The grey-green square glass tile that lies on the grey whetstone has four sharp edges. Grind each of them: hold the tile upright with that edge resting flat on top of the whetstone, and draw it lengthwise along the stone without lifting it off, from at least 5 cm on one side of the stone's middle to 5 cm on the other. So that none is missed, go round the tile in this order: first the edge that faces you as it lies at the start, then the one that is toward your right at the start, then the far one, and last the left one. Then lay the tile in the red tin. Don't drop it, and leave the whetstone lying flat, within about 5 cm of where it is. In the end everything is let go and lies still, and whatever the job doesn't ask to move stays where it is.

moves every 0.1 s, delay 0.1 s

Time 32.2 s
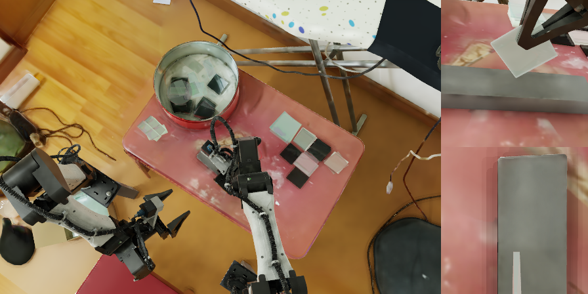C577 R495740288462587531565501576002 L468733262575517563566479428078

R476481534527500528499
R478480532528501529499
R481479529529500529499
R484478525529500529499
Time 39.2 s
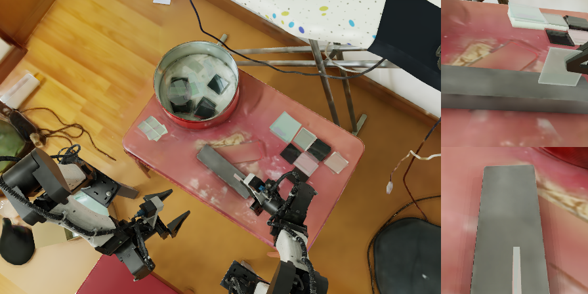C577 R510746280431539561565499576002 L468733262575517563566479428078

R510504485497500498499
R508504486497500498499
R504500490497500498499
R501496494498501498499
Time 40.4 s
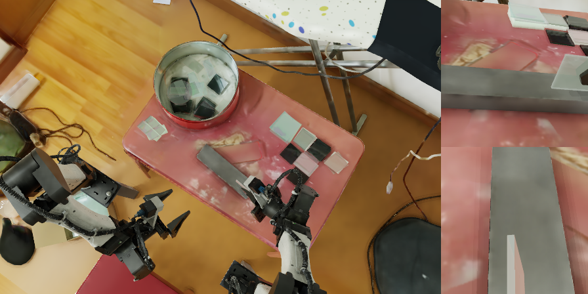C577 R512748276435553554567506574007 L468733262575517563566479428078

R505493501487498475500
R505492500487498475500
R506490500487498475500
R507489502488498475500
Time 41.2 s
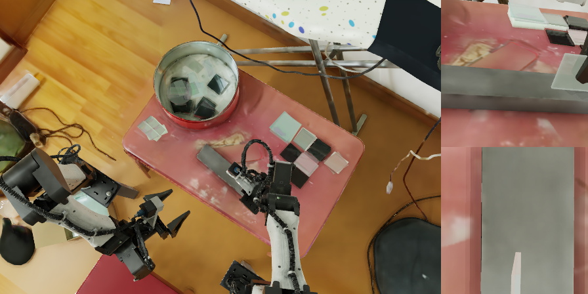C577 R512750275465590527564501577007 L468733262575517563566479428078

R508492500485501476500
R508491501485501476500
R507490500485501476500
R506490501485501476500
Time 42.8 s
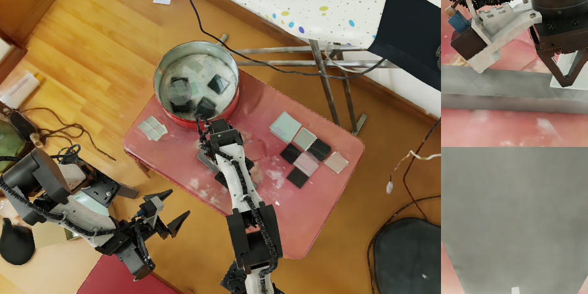C577 R512753277528593476565500576007 L468733262575517563566479428078

R501487500
R500491499
R500494499
R500495501
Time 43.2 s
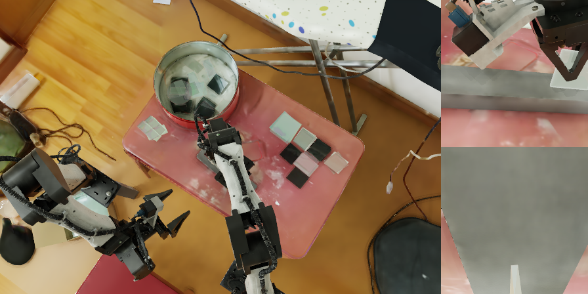C577 R513750277531592475564500577007 L468733262575517563566479428078

R500495502
R499496502
R499497502
R500497502
R500497502
R499498502
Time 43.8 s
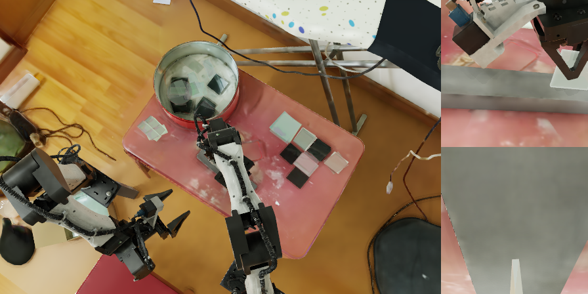C577 R513750277531592475563499577007 L468733262575517563566479428078

R500499501
hold
hold
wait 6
R500501500500500500493
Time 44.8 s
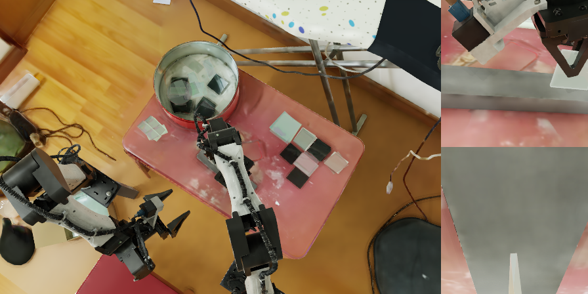C577 R513749277531592476563499577007 L468733262575517563566479428078

R500501500500500500493
hold
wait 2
R498489502506500507499
R497477503511500513499
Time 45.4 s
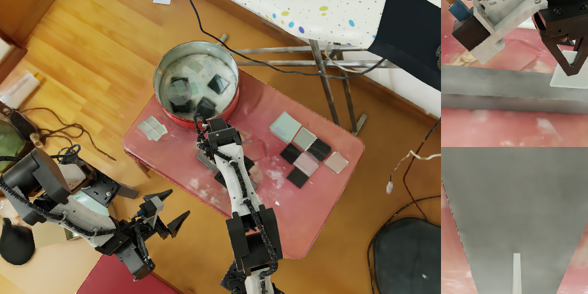C577 R512749277531592477563499577002 L468733262575517563566479428078

R493470505515500518499
R489469508517500521499
R484481511516499523499
R479492513515499524499
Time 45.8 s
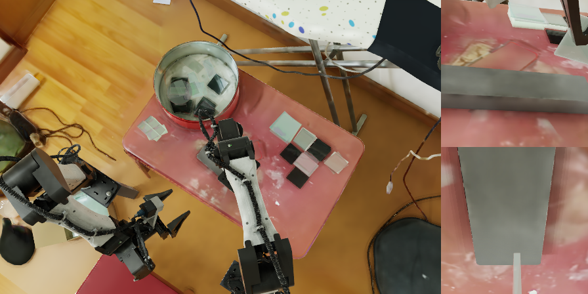C577 R512738279517598493564495577002 L468733262575517563566479428078

R476499517515498524499
R473501521517498525499
R471501525519498525499
R470500528521499526499
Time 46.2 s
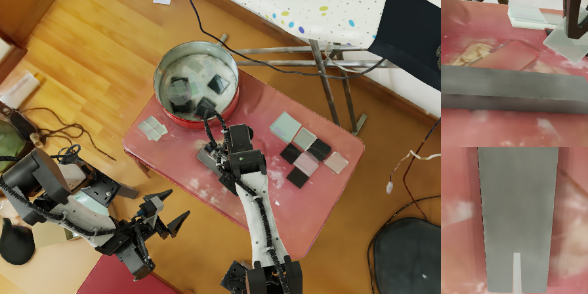C577 R507737280497600506565498576002 L468733262575517563566479428078

R469498531522499526499
R468496532523499527499
R467494534523499527499
R467492535524499527499
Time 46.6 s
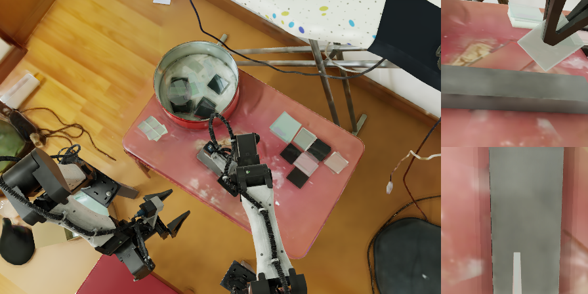C577 R501739284477595521565499576002 L468733262575517563566479428078

R468490536524499527499
R470488535525500528499
R472485534525500529499
R473482533526500529499
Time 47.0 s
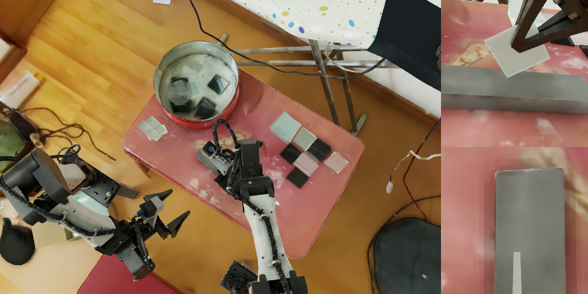C577 R494741289458584535565500576002 L468733262575517563566479428078

R475479532527500529499
R476477530528499529499
R480476527528499529499
R483477525529499529499
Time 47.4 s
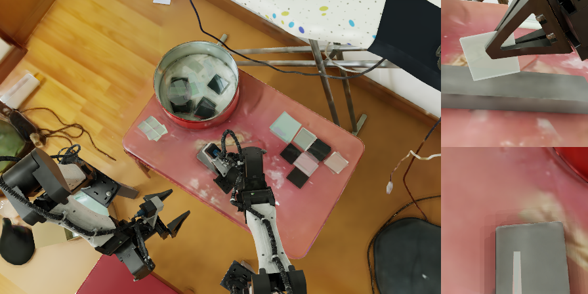C577 R489742293443566549567502575002 L468733262575517563566479428078

R487484521523498522499
R490491516516497515499
R492494514513497510499
R493500510510497507499
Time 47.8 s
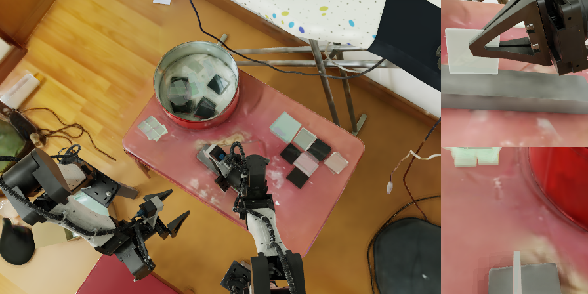C577 R487742297434547559567501574002 L468733262575517563566479428078

R495505506506497506499
R496507504505498505499
R496505504505498505499
R496506503504498505499
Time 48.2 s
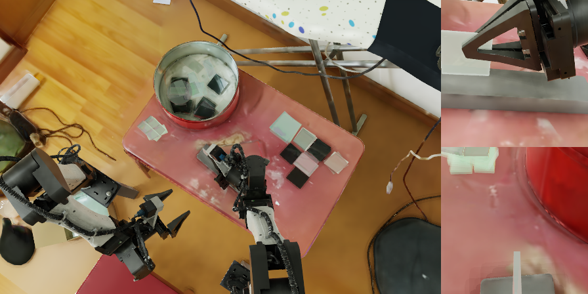C577 R486744298433544560567500574002 L468733262575517563566479428078

R496506503503498505499
R496505502503498505499
R496506502503498504499
R496508501503498504499
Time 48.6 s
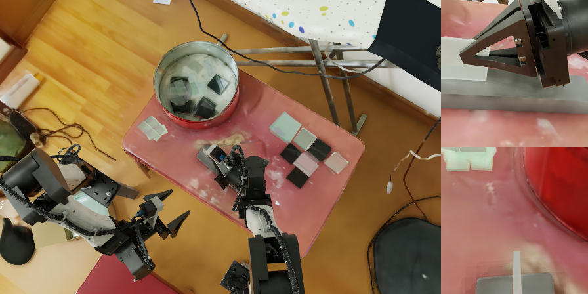C577 R486746299433542561567499574002 L468733262575517563566479428078

R497508500502498504499
R497508499501498504499
R497508498499498503499
R498508497499498503499
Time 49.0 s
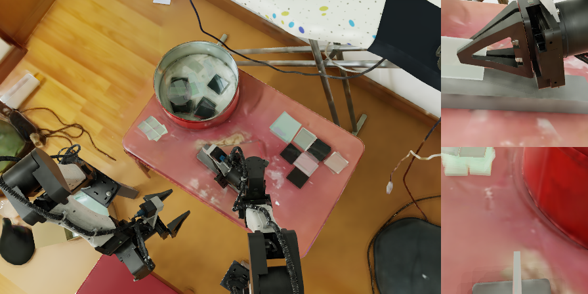C577 R486746300432540562566497575002 L468733262575517563566479428078

R498508497499498503499
R498508497499498503499
R498507497498499503499
R498507497497500502499
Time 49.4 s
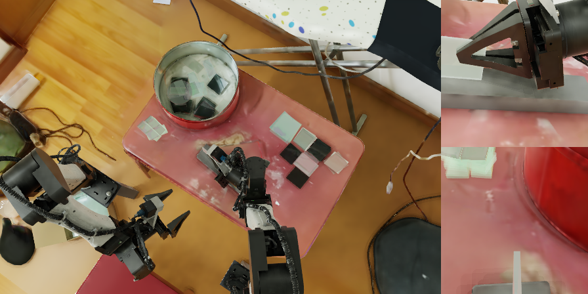C577 R486746300431538561566498575002 L468733262575517563566479428078

R499507497497500501499
R500507497497500500499
R500508497497500499499
R500508497497501499499
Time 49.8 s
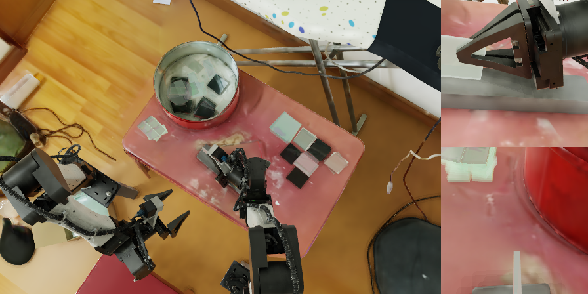C577 R486746300430537561566498575002 L468733262575517563566479428078

R500508497497501499499
R503507495496501498499
R506506492494501497499
R508505491494501496499
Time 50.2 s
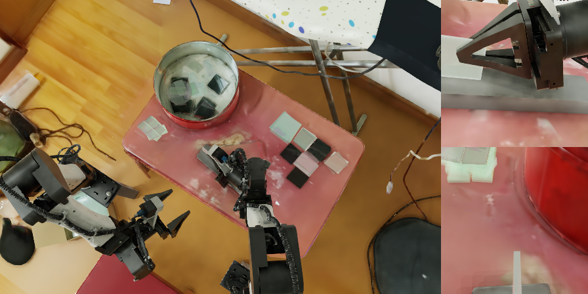C577 R486746300430536562566498575002 L468733262575517563566479428078

R510504488494500496499
R511505486495500496499
R513504485496500497499
R513504485496500497499
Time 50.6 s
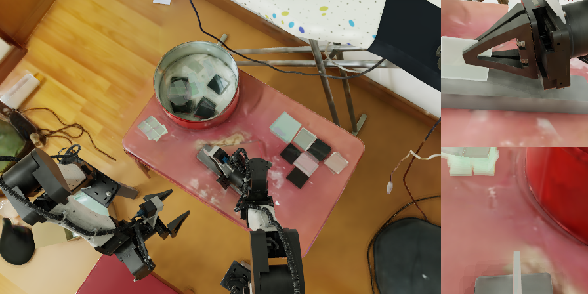C577 R487746298430538561566499576002 L468733262575517563566479428078

R514505485496500497499
R513505485496500497499
R513504485497500497499
R513504485497500497499
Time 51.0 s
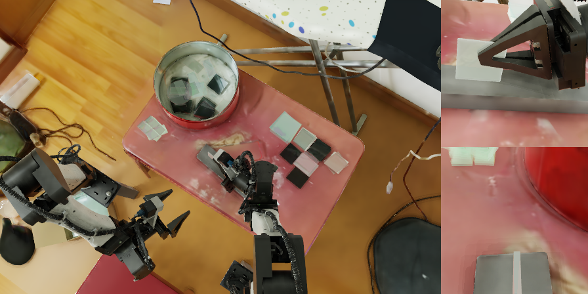C577 R490746296431539561566499575002 L468733262575517563566479428078

R513505484497500497499
R513505484497500497499
R510505486496500497499
R510505487496500498499
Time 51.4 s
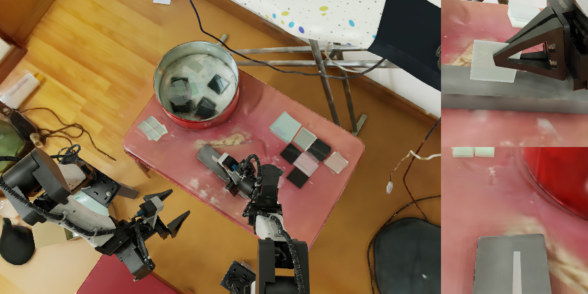C577 R493746294431539561566499575002 L468733262575517563566479428078

R510505486496500498499
R512505485496500498499
R512505484497500497499
R512505484497500497499
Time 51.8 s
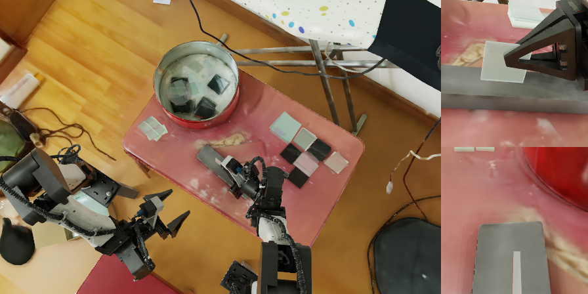C577 R496746292431539561566499576002 L468733262575517563566479428078

R512505483497500498499
R512505484496500498499
R512505484496500498499
R512505484496500498499
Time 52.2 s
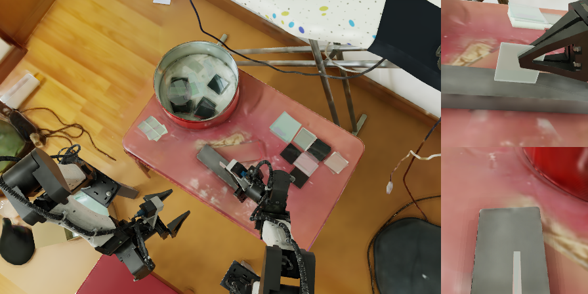C577 R499746289431539561566499576002 L468733262575517563566479428078

R512505483496500498499
R509505485496500498499
R508505485496500498499
R509505485497500498499
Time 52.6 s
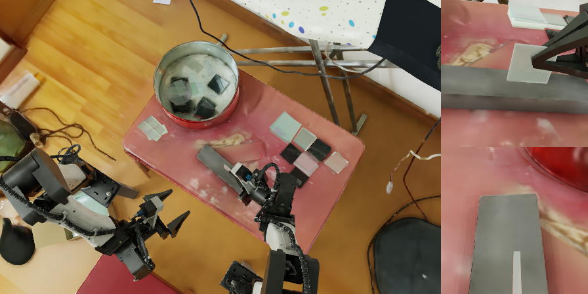C577 R502746287431539561566499576002 L468733262575517563566479428078

R510506483496500498499
R511506483496500498499
R511506483496500498499
R511506482496500498499
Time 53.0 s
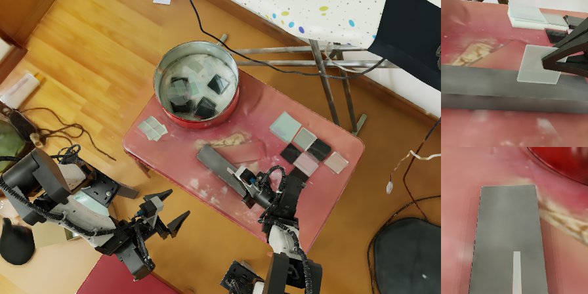C577 R505746285431539561565499576002 L468733262575517563566479428078

R510506482496500498499
R510506482496500498499
R510506482496500498499
R510506482496500498499
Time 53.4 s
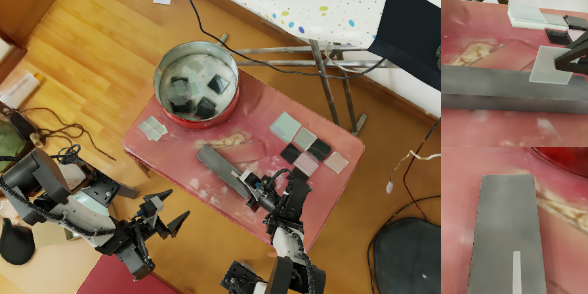C577 R508746283430539561565498576002 L468733262575517563566479428078

R507506484495500498499
R507506484495500498499
R508506484495501498499
R510506483495501499499
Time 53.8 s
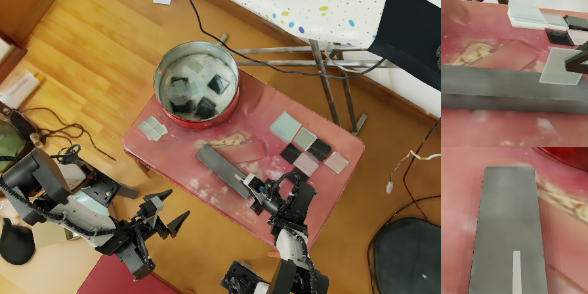C577 R511746280430538560565498576002 L468733262575517563566479428078

R508506485495501499499
R503502488496501499499
R500498492496501499499
R499496494497501500499
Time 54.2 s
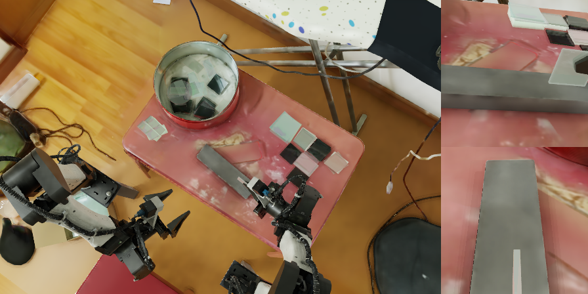C577 R512746278430538561565498576002 L468733262575517563566479428078

R498496496498501500514
R497495498500501501507
R498496498495501495500
R501493501491500487500
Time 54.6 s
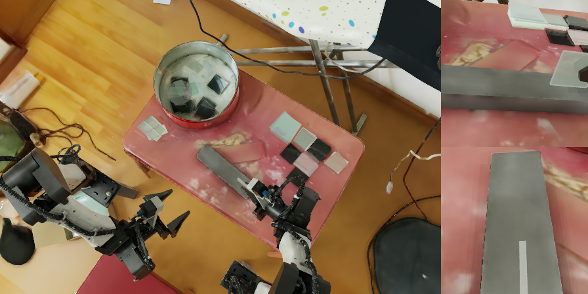C577 R512747276430540560566502575009 L468733262575517563566479428078

R502492503488500481500
R502492502486499477500
R503495499485499476500
R505497497484499476500
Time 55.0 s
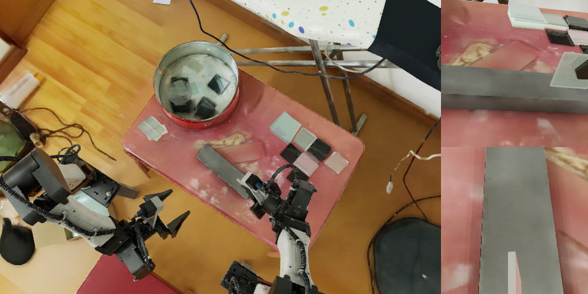C577 R512748277437557553566503575007 L468733262575517563566479428078

R506497496484499475500
R507495496485499475500
R507493496485499475500
R508493496484499475500
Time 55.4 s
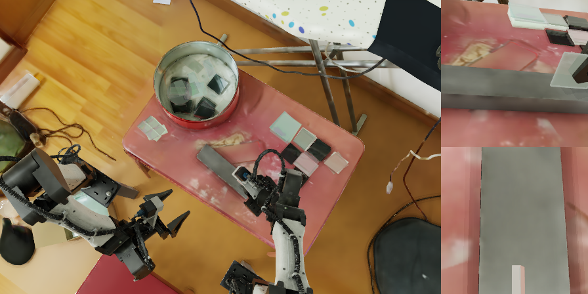C577 R512749277451577540565502576007 L468733262575517563566479428078

R508494497483500475500
R508497496482501476500
R509497494481502476500
R510495494482503475500
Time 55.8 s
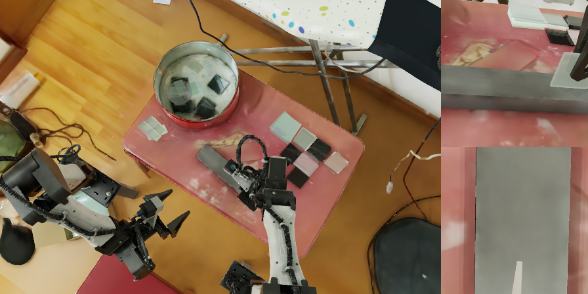C577 R512750277469592525563500578007 L468733262575517563566479428078

R509493495482502475500
R509493494482502475500
R509492494482502475500
R509491493482502475500
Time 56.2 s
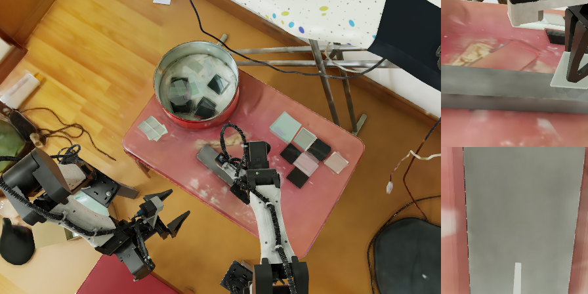C577 R512751277490599508563500578007 L468733262575517563566479428078

R507490494482502475500
R506489494482502475500
R506488494483501477500
R506486493485501479500
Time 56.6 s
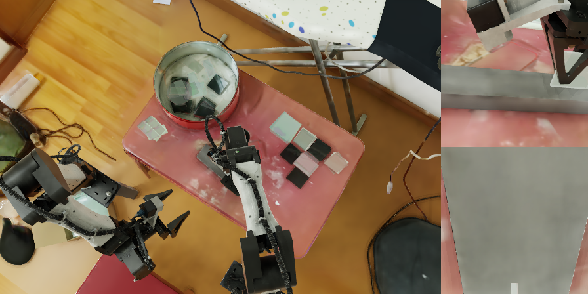C577 R511753279511599491563500578007 L468733262575517563566479428078

R506485493486501480500
R506484493489500484500
R506484492492500488500
R508483490495500492500
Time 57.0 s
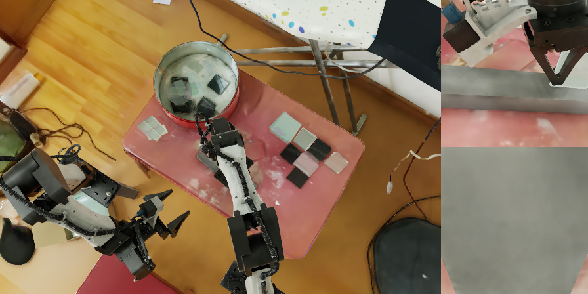C577 R510753279524595480564500577007 L468733262575517563566479428078

R507483491497499494500
R506484494498499495500
R505485495498499495500
R504486496498499496500
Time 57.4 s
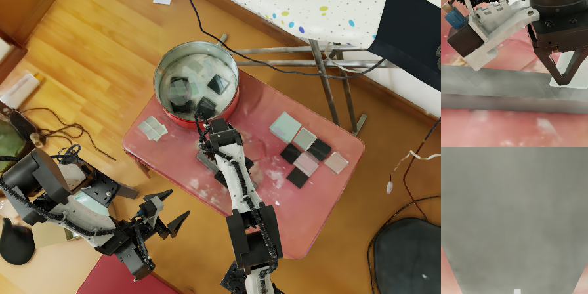C577 R512752278528593477564499577007 L468733262575517563566479428078

R503489496
R502493496
R501496497
R500497500
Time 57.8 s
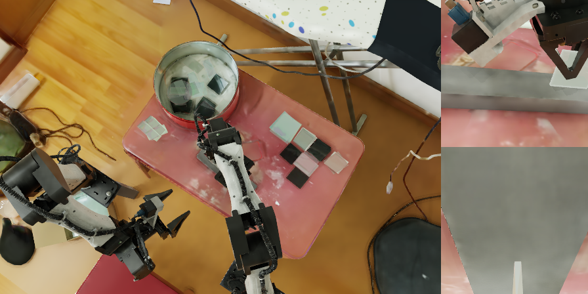C577 R513750277531592476564499577007 L468733262575517563566479428078

R499498501
R499498502
R499498502
R499498502
R499498502
R499498502
R499498501
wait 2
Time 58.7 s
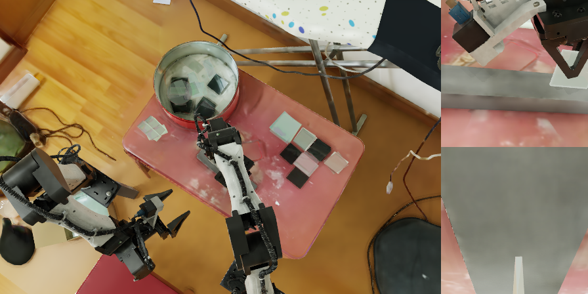C577 R513749277531592476564499577007 L468733262575517563566479428078

hold
hold
hold
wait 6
R500501500500500501493
